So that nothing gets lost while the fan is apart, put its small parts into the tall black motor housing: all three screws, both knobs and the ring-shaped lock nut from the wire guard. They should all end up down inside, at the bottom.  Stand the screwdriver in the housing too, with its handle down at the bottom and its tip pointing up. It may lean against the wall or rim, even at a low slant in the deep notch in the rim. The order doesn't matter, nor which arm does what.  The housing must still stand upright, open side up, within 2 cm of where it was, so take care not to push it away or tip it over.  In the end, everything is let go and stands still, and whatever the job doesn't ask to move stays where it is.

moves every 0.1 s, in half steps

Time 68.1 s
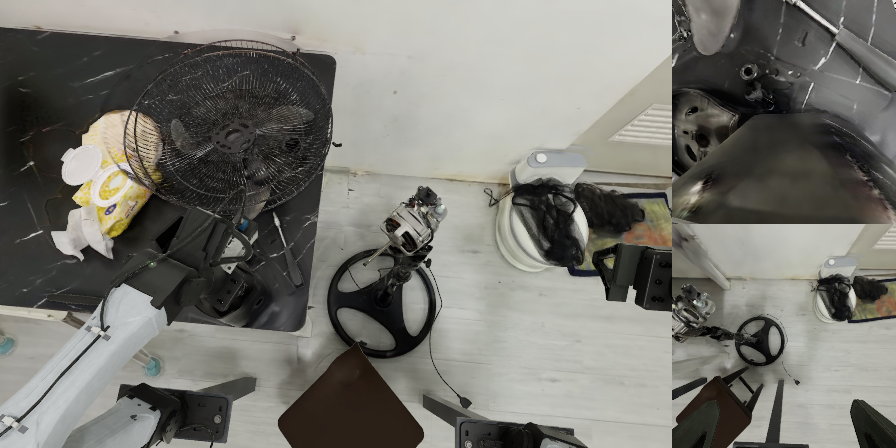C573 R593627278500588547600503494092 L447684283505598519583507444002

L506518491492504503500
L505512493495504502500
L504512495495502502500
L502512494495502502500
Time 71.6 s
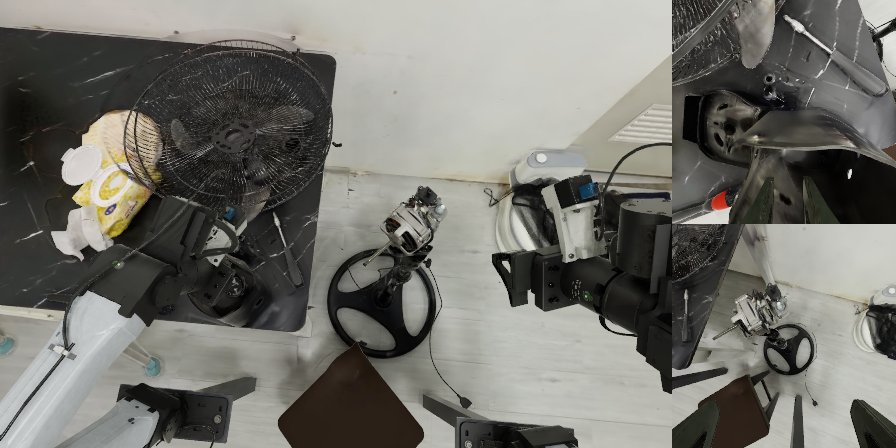C573 R560633283476583551596512525092 L445670285507597524584507447022

R432526497500482515500 L484462524501490498500
R432528497501480513490 L471460525501486496500
R427530499505478515490 L456454523500482496500
R415538496504474517495 L443446529502476494500
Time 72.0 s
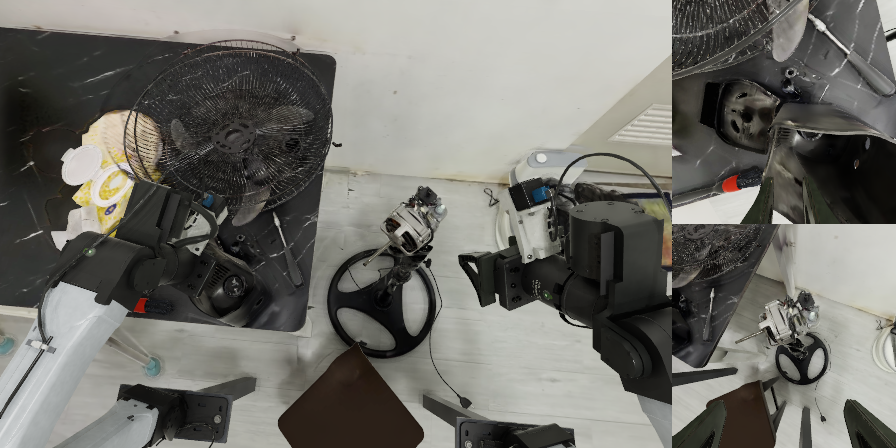C573 R548638285465579550591517537083 L439664286505597522589506454022

R436530492501480513500 L461456527504484495500
R438528493502482512490 L457460526502484494500
R432532499506480513490 L447458524500480496500
R419540498506476513495 L435452528500476496500
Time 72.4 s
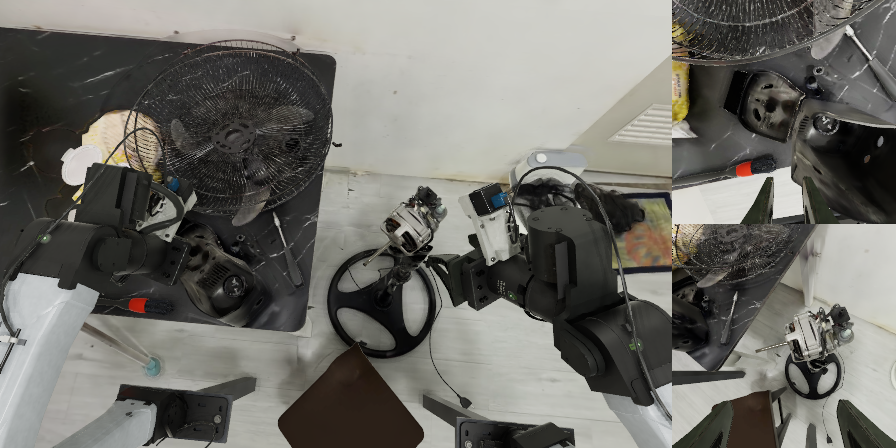C573 R537642286455574550585520548073 L431659289504598521594504465022

R438538493500480511500 L451460526502482494500
R438540494501480509490 L453460526504484495500
R431548500503480510490 L450456523501484496500
R420558500503476510495 L439450527501480496500
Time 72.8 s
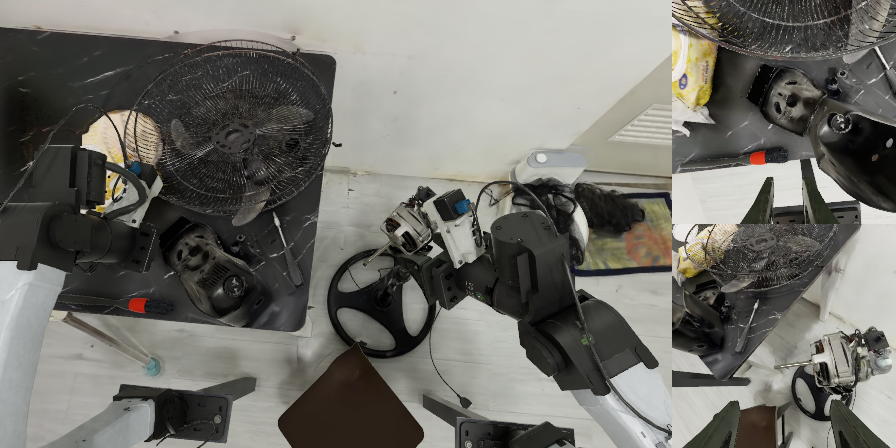C573 R526646288445567549578521559063 L422654291503598520597502475022

R439554495497482507500 L452458524503484497500
R438550494500482506490 L459460522503490497500
R430546498505480509490 L460458519503492497500
R420552496507476509495 L456454523503492497500
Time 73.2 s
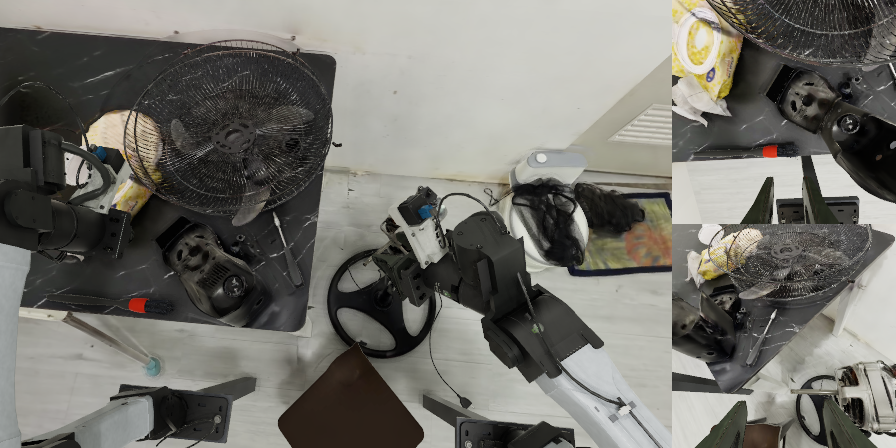C573 R515651289436561548571521568054 L415648293503598520598501482022

R443552492500482504500 L467464519503494499500
R442554490502482505490 L474470517
R433550495510480508490 L477472514
R423558493510476506495 L474468516
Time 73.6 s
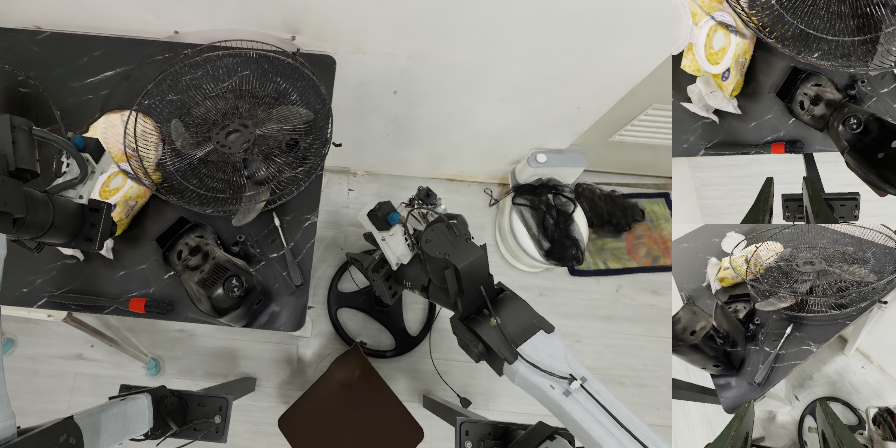C573 R503656291429553546563519575044 L411644295502598519599501484022

R444558488504480501500 L480474513
R446558489506482500490 L491492512501502498500
R438554494511480504490 L500508506499504497500
R426564492514478503495 L505516504494504498500
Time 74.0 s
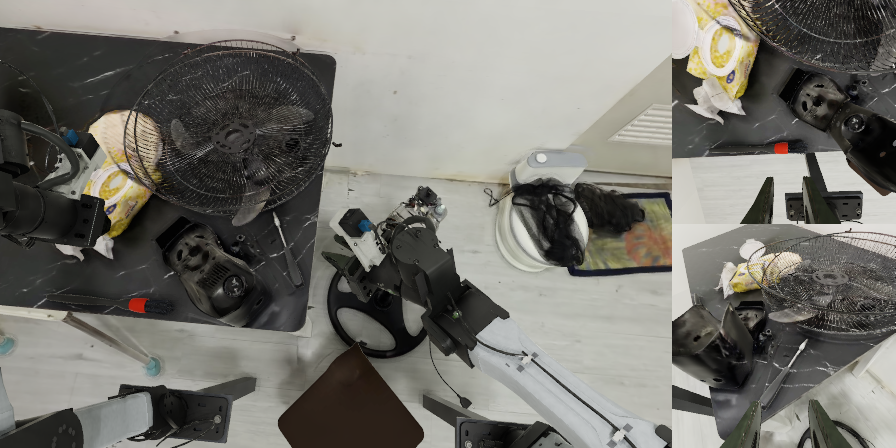C573 R493661292422545544555516582034 L410643296503598519598501483022

R445566487507482499500 L506518502494504498500
R444560490509484499500 L503516503
R435548500516484504500 L503512503
R423550504517484507500 L502508505
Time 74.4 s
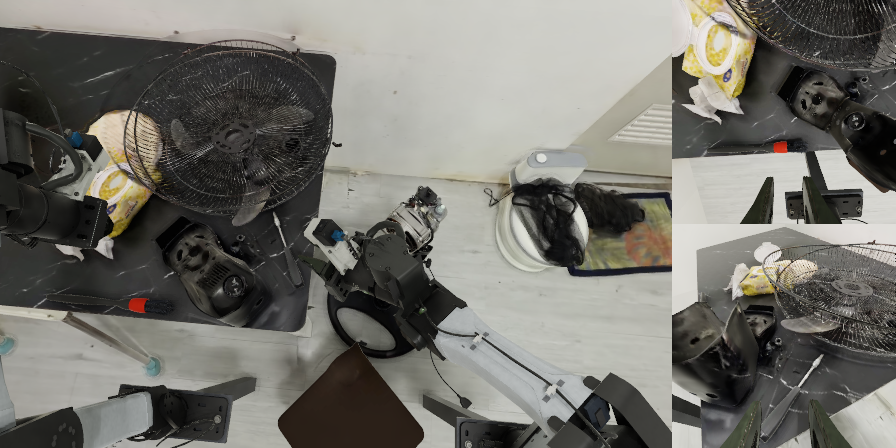C573 R482669293417538541548511587034 L410644295503598518598500482022

R441540502512488503500 L500508504
R436526509515490506500 L500508504
R425508522523490512500 L500508504
R412514525525490512500 L500508504
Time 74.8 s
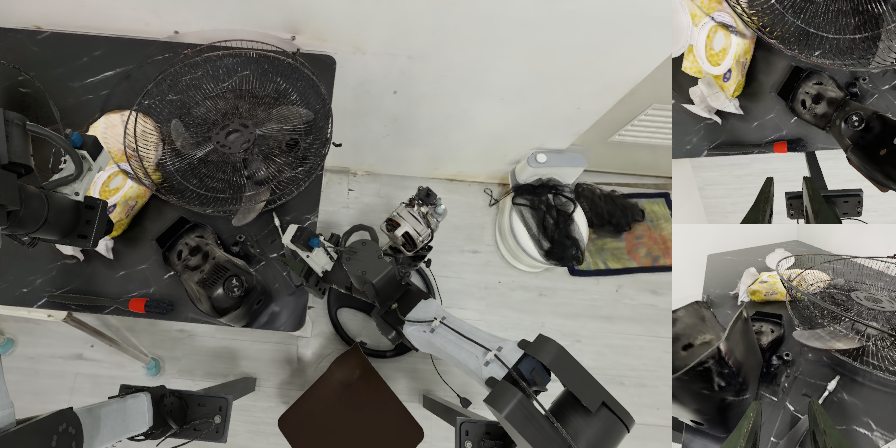C573 R472674295413530539542505590034 L410644295503598517598500482022

R433522516517492505500 L500508504
R436526520516496504500 L500506504
R431518528517498507500 L501504503
R430518530515500506500
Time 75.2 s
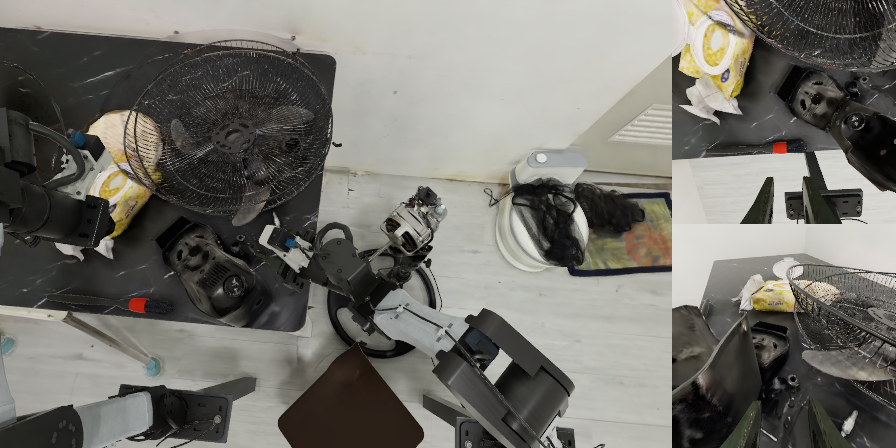C573 R461678298411524538539500592034 L410645296504599517598500481022

R440528526507500503500
R450524523505502504500
R462516519503502503500
R482516512499504502500
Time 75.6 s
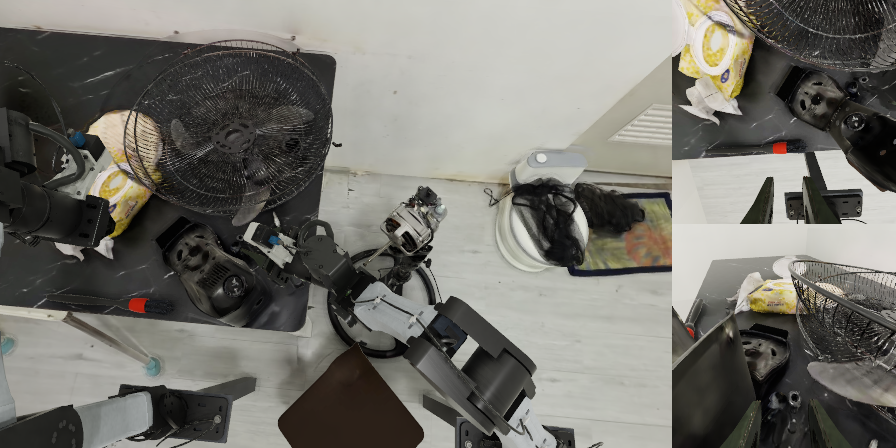C573 R455683301410523538539499592034 L410645296504599517598499481022

R497516507498504499500
R503518508
R508522507497506497500
R510526506497506497500
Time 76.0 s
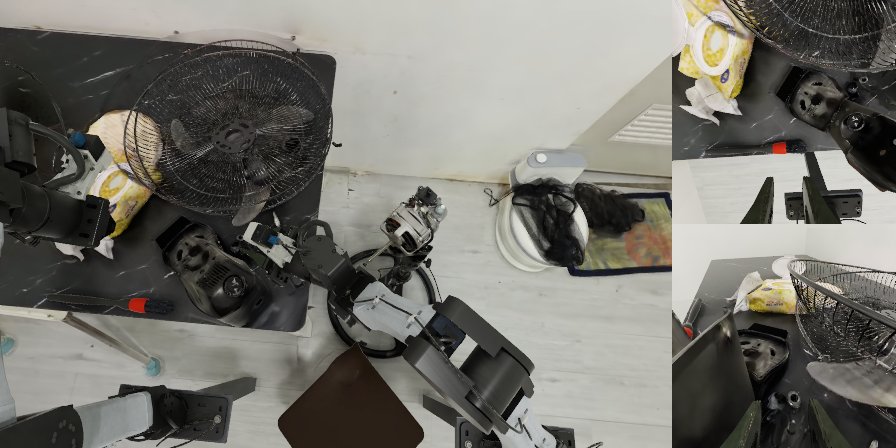C573 R455683301410523538539499592034 L410645296504598517598499481022

R513532505495506496500
R516536504493506495500
R516540502494504493500
R516538502494504493500
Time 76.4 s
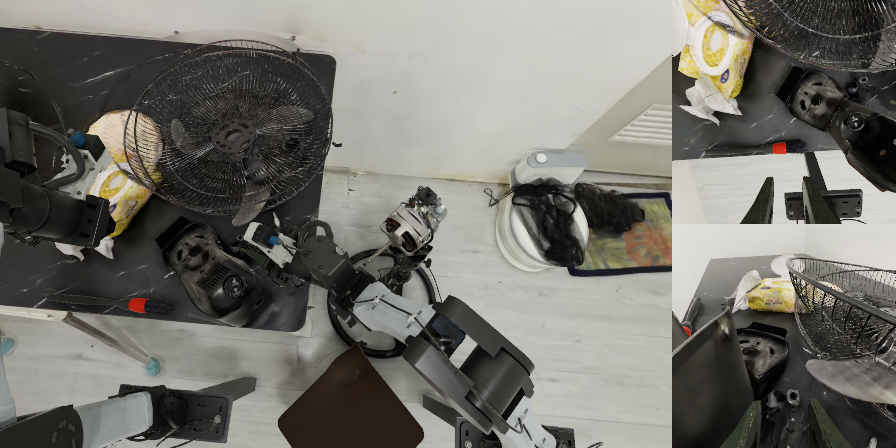C573 R455683301411523538539499592034 L410645296504598517598499481022

R516536502493504495500
R516534504493504495500
R514534503495504496500
R514532503495504496500
R514532503495504496500
R514532503495504496500
R514532503495504496500
R513532505495504496500
R513532505495504496500
R513532505495504496500
R513532505495504496500
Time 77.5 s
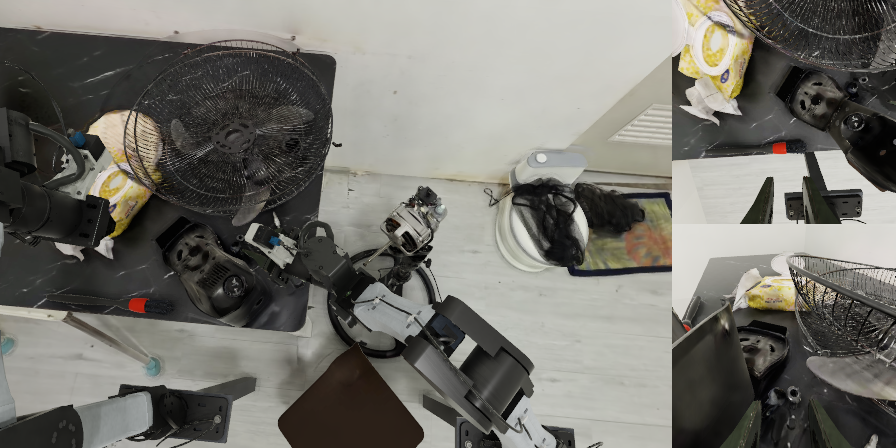C573 R455684301411524538539499592034 L410645296504598517598499481022

R513530505495504496500
R512528503495504496500
R507516503
R506508502
